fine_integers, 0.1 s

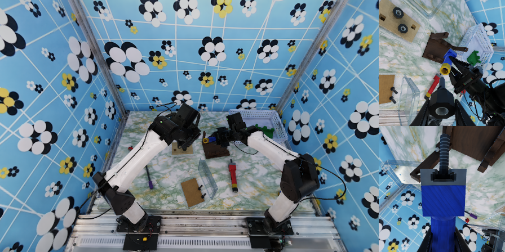R 376 -44 178, 29 67 -69, -82 -20 -54, 26. L 298 50 308, 45 -37 -81, 48 -66 57, 28. Camera -124 65 896, 64 1 -77, 1 -100 0
37621,-4359,17771,-19609,12648,1658,2590,29779,4993,30775,24282,8542,4233,2774

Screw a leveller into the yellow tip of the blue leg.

37637,-4356,17785,-19605,12650,1668,0,30069,3661,31519,21301,10593,3845,0
